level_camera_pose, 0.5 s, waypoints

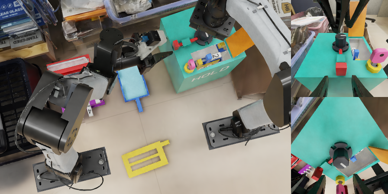R 161 843 324, -4 100 -1, 91 3 -40, 46. L 57 888 293, 90 28 33, 35 -1 -94, 40. Camera 1157, 0 99 17, 100 0 0
R540711331496600499591503460046 L514722323590528533535499406040

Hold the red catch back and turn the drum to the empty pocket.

R542712333500600500591500457047
